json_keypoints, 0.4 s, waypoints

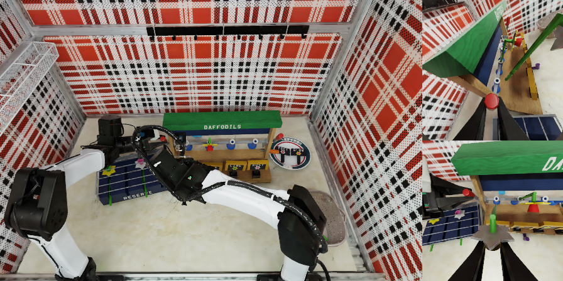R 318 26 225, 79 10 -60, 8 -100 -6, 24. L 437 109 198, 41 -86 -32, -86 -24 -46, 19. Camera -130 -72 877, 64 1 -77, 0 -100 -1
{"right": {"points": [222.9, 14.2, 297.1, 316.5, 47.9, 226.4, 319.9, 4.3, 223.7]}, "left": {"points": [388.3, 211.8, 236.6, 420.3, 104.4, 189.3, 453.9, 113.7, 207.3]}}

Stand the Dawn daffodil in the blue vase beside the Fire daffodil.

{"right": {"points": [223.0, 14.2, 297.0, 317.4, 36.0, 225.6, 319.0, 16.1, 224.4]}, "left": {"points": [369.7, 210.8, 221.0, 417.6, 106.5, 184.4, 432.9, 111.3, 196.4]}}
